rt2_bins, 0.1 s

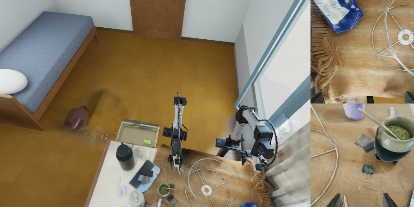R 344 -180 144, 81 15 -57, 18 -98 -1, 49. L 271 275 305, 47 0 -88, 0 -100 -1, 93. Camera 787 -227 1500, -58 -13 -81, -22 97 0

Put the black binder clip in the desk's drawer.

0 134 130 120 128 130 122 119 128 128 128 128 128 128 0
